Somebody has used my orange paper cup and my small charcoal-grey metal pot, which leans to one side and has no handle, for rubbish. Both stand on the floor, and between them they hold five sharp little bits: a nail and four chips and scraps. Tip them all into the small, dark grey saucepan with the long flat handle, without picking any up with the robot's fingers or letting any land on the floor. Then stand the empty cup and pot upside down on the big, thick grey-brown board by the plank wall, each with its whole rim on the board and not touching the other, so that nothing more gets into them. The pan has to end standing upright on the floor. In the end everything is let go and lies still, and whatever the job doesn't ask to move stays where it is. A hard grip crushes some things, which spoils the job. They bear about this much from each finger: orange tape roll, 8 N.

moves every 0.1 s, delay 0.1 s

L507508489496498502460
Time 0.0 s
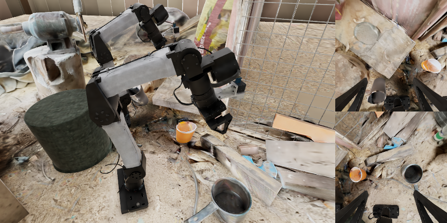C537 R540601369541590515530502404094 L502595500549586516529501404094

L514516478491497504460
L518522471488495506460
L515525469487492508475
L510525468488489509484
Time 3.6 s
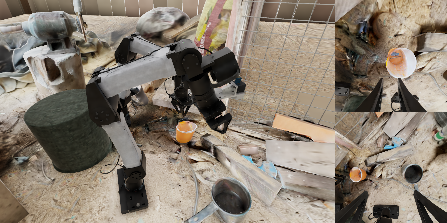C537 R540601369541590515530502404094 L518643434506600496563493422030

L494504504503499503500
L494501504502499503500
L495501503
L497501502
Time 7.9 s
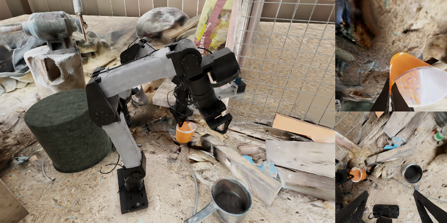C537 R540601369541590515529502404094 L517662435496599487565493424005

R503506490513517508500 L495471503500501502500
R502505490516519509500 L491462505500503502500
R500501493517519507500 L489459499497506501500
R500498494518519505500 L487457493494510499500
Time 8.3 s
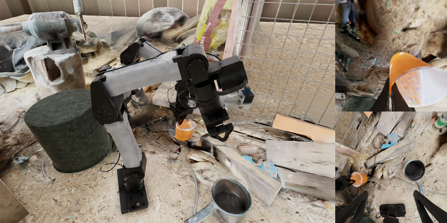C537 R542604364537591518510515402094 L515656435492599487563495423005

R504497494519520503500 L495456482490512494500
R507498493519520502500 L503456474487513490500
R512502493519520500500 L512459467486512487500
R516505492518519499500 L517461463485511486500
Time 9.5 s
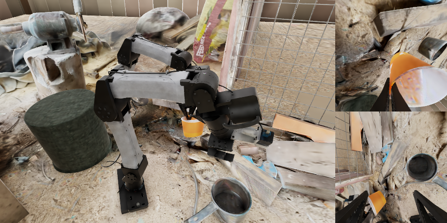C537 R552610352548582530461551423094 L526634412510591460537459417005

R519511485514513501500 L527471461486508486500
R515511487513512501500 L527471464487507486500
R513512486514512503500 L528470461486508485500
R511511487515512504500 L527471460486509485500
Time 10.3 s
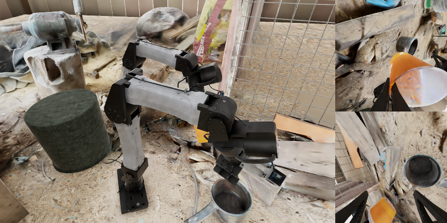C537 R558619342549580535439560449094 L538626393519579441517438423005

R502502490514510507500 L527476459486510484500
R500500491515510508500 L528477458485511484500
R500498492513508507500 L526478462486510485500
R497500493514509509500 L527483461486511484500
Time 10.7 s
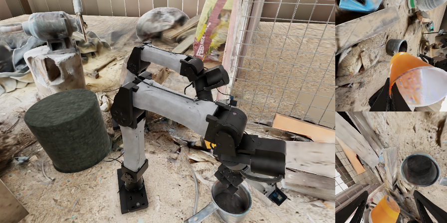C537 R559621337547579539429560463094 L545626383520571432505430429005

R494500495516509510500 L528486460486512483500
R495498496515508509500 L526485463487512483500
R494497496515508510500 L526491463487512483500
R493497498516508511500 L526495463487513483500
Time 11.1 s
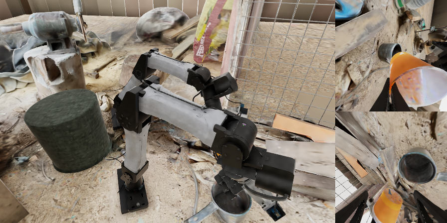C537 R558622334544579544421557476094 L552629375519564425493425434005

R492496499515508510500 L525494465487512483500
R491496500515508510500 L522497467487513483500
R491495502515507510500 L518496471488512484500
R493494503514506509500 L516492474488511484500
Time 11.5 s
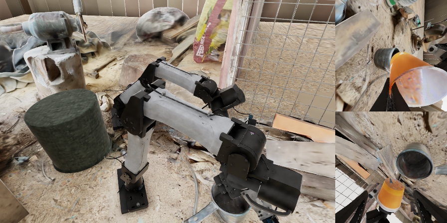C537 R557622332541577549415552488094 L558636367516557419481422441005

R494495503513505508500 L514489476489510484500
R494496504511504507500 L510485481490508486500
R496498506509504506500 L509482481490508486500
R498500508508503505500 L507481481491508487500
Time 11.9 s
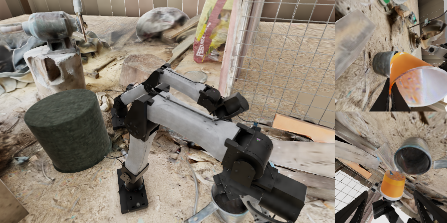C537 R556622332538576553412547496094 L561640363515552416473420446005

R499501509508503504500 L507482481491508487500
R499503509508502504500 L506484482491508488500
R499505509508502505500 L504486483492507489500
R499507510508502505500 L505486484492507488500
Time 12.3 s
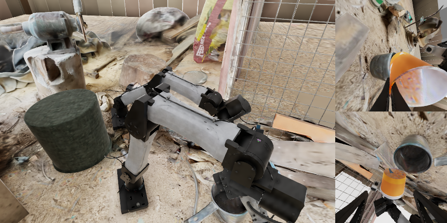C537 R556622333538575554411546499094 L563640360513548413466420451005

R500507510508502505500 L504485485492507489500
R500506509507501504500 L504483487492506489500
R500504508506501503500 L503481490493504491500
R500503508505500502500 L502481491494503492500
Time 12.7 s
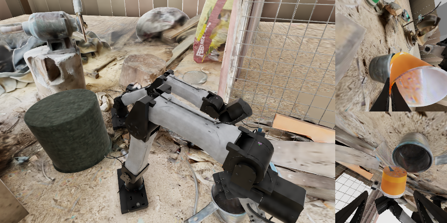C537 R556623333538575555410544502094 L563641358512545412462420454005

R499502508505500502500 L502482492494503492500
R499501508505499502500 L502482493495503493500
R499501507504499502500 L501485494495503494500
R498502505504500502500 L501488496497502496500
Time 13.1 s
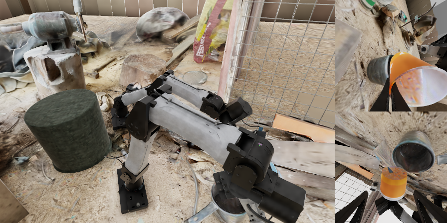C537 R557623334537574557410543503094 L563638357512542410458420457005

R498501503 L501493497498501497500
R498500502 L501497499
hold
L500502501
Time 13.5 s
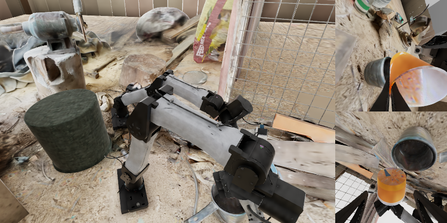C537 R556624335537573558409542504094 L564636356512540409455421459005

L500502501
L500503501
L500502501
L500502501
L500502501
L500502501
L500502501
L500502501
R504508507499501499500 L500502500
R507515514 L500502501
R509514514497501498500 L500502501
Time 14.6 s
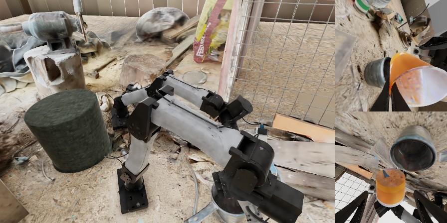C537 R556628337534572560408538506094 L564636356512540409455421459005

R513506512495501495500 L500502501
R514500506494501493500 L500502500
R512500506495501494500 L500502500
R511501505496501495500
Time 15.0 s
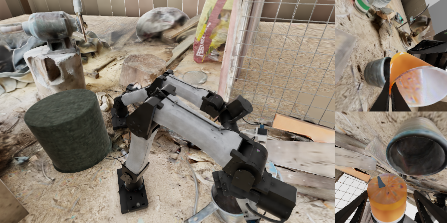C537 R558632341535573559408539506094 L564636356512540409455421459005

R508499503496501495500
R507498503496500496500
R506496503496500496500
R507497504496500496500
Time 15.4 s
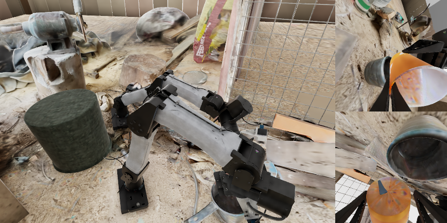C537 R560635343535573559408539507094 L564637356512540409455421459005

R506498504496500496500
R507498503496500496500
R506495501496500495500
R504493500496500495500
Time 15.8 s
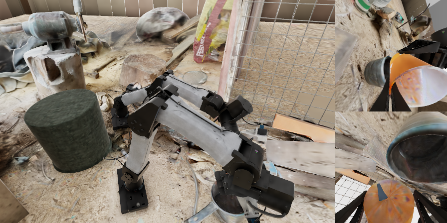C537 R561637345535573559408539507094 L564637356512540409455421459005

R503492499496500496500
R503491499496499496500
R503491499496499496500
R503491499496499496500
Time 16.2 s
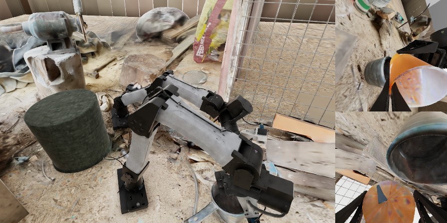C537 R561637345536573559408539507094 L564636356512540409455421459005

R503491499496499496500
R503493498497500497500
R502497498498500498500
R502499498
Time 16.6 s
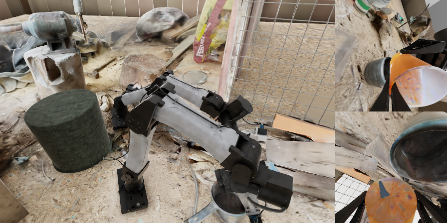C537 R561635345537573557409542506094 L564636356512540409455421459005

R502500498
hold
hold
R501500499500500500491
R501500499500500500491
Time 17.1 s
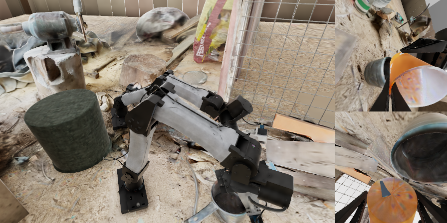C537 R562635344538573557410542506091 L564636356512540409455421459005

R500500500500500500495
R501500500
hold
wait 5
L499501500500500501531
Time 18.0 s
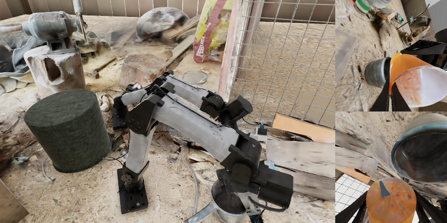C537 R561635344538573557409542505088 L564636356513540409455421459005

L500500501500500501531
L498495514500500501517
L496489528
L495484528
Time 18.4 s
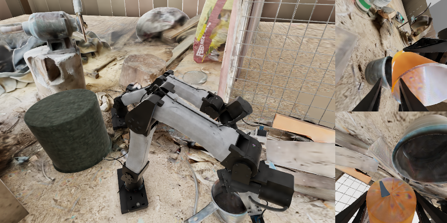C537 R561635345536574557409541505088 L562642357510542410458420458036

R501500499 L499461536500497496500
R503499497 L504455544502494494500
R501499498 L504450549503492493500
L506453538502493492500
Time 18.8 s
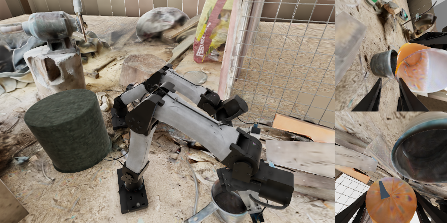C537 R562634345538573557410543504088 L561639367512545412462420454036

R497503490499501501500 L504453538504491491500
R496505481498500501500 L500457539506489491500
R496508474496500500500 L496460545509486493500
R495510469494499500500 L496457551510485492500
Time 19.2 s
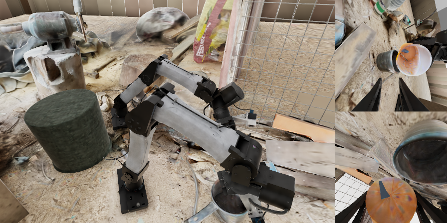C537 R562634340541573555411545506088 L560633377520550416465424446036

R494513469492497501500 L496456553510484491500
R493513467491497502500 L493460554511484492500
R494511477492497502500 L496468540509488493500
R492512477492497502500 L493474540509489494500
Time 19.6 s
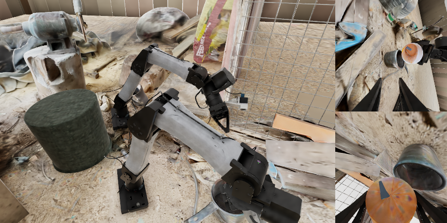C537 R562636330543576550412547505088 L557625390533557425471431434036

R492513474490497502500 L488479542510489495500
R492514467489497502500 L482480550512487496500
R493513473491497502500 L488474541509490495500
R493512477488497502500 L487472540508490494500
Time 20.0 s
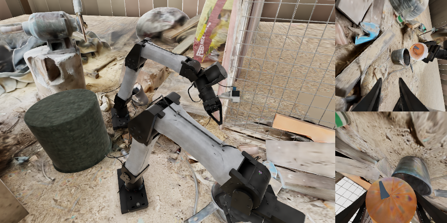C537 R561638321544579544412548501088 L552625400538565434478437425036

R494511480486497501500 L483478542509490495500
R494510476483497501500 L476485548511489497500
R494509480486498501500 L482483539509492496500
R493507488486498501500 L482482539509492495500
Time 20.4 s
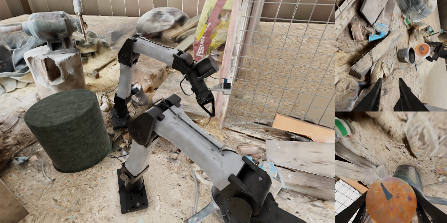C537 R561640315543583536412548495088 L546623410543570443484444419036

R493505496486499500500 L479486540510492496500
R493501500484499500500 L472491545511491498500
R495496499486499499500 L480488537509493498500
R499493500486499499500 L479488537509493498500
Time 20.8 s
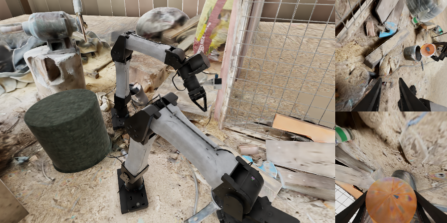C537 R559641314544586527413548491088 L539623419545575452490451414036

R498495501487499499500 L477492538509493498500
R496497503487500500500 L469497543511493500500
R497497502490500500500 L476493535509494499500
R498496501489500500500 L477492535509495499500
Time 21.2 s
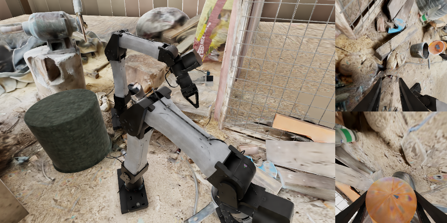C537 R558640315545587520414548486088 L532625427545580460496457410036

R498497501489500500500 L474496536509495500500
R497497503488500500500 L468502542510494502500
R497496503489500500500 L474498534508495500500
R498495502489501499500 L474497533508496501500
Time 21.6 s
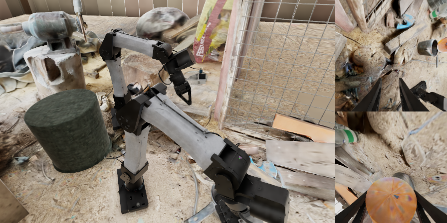C537 R558640316546588514414548482088 L524627436543584467501463407036

R498496501488501499500 L473499534508496502500
R497497502487501499500 L467503540509495503500
R498497501489501500500 L473501532508496502500
R498496500489501499500 L472501532508497503500
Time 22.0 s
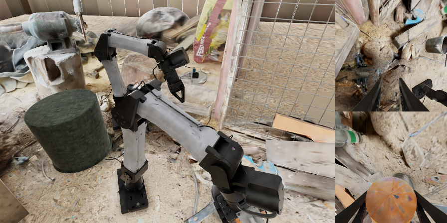C537 R558639318547588507415547478088 L517629444540588474506469405036

R499496499488501499500 L471502533508497504500
R497497501487501499500 L465506540508495505500
R498496501489501499500 L471502532507496504500
R499495500488501499500 L471500531506497504500
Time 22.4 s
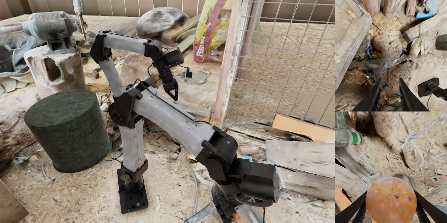C537 R558638319548588501415546475088 L509632452536591480512474404036

R499495499487502498500 L470501533506496505500
R498496501486502498500 L464504539507495507500
R498495500489502499500 L469501529506497505500
R499494498488502498500 L469500529505496505500
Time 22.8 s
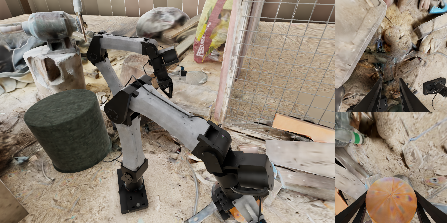C537 R557638320549587495416545471088 L502633461532594485519478404036

R500494497488502498500 L467500532505495506500
R499494500486502498500 L463501538505493507500
R499494499488502498500 L469499527504496505500
R499494498488502498500 L467499526504496506500
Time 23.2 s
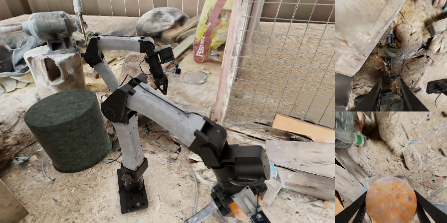C537 R557637322550586488416544467088 L495634471527596490528482406036

R498494497487502498500 L465498528504494506500
R498495499486502498500 L460498534504491507500
R498495499488502498500 L466498524504495505500
R499493498488503498500 L464498521504495506500
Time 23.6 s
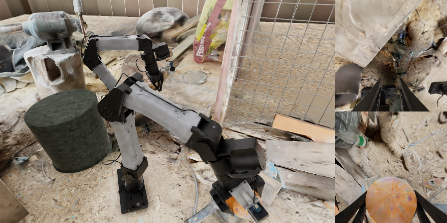C537 R557637323551584482417542463088 L488634481523597494538485409036

R499493497487503497500 L461498522504493506500
R498494499486503497500 L456497528504490507500
R498494498488503498500 L464497519504493506500
R499493497488503497500 L462498516504494507500
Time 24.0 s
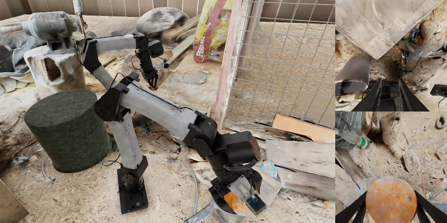C537 R556636324552582476417540460088 L479634489519598499549489413036

R499493497487503497500 L459499516504492507500
R498494499486503497500 L452500520505489508500
R498493498488503497500 L461499512504493507500
R499492497487503496500 L464509508504495507500
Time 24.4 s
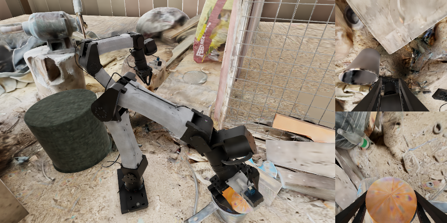C537 R556636326553580470418538457088 L469634496514599504559495420036

R498492497486504496500 L466516507504495507500
R498493499486503497500 L468519508504494507500
R498492500483504496500 L479509507505497504500
R498491500481504495500 L489501505505500502500
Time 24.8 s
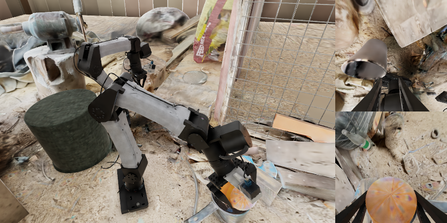C537 R556635327554576463419535453088 L461640497508600504564498423036

R497491501477504494500 L493497503504500501500
R497489500474505493500 L493496501503500501500
R497488499471505492500 L493496500
R497486499468506491500 L493497499
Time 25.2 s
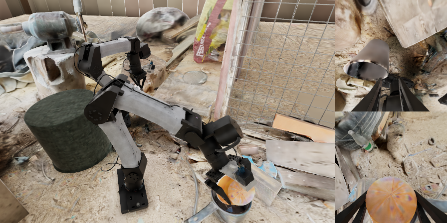C537 R556637332557567451421528446088 L461640498508600506564499423036

R497484498468506491500 L494497499
R497481497471506491500 L496498499
R497482497474506492500 L497499499
R497484498476506492500 L498500499
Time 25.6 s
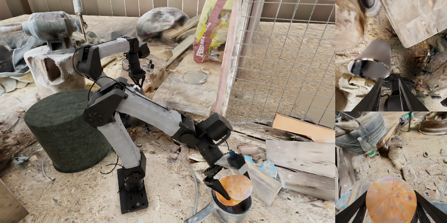C537 R555636334560549437422518440088 L460640498508599508564502423036

R496486499477506493500
R495488500477506494500
R495489498483506495500
R495489496488506495500
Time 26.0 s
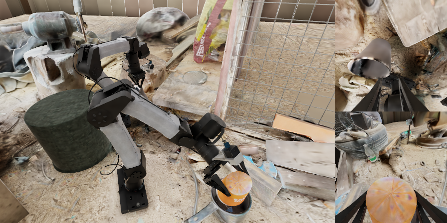C537 R556634336562534429423511437088 L460640498507599508564502423036

R495491495492505497500
R494494496494505498500
R494497497495504499500
R494499497496504500500
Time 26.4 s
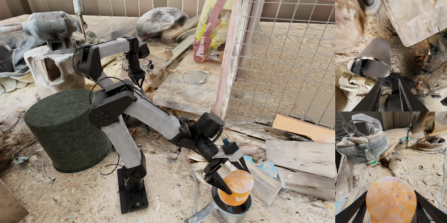C537 R556632335562530427422511438088 L460640498507599508564502423036

R494500498496503500500
R496500498498502500500
R498500499
hold
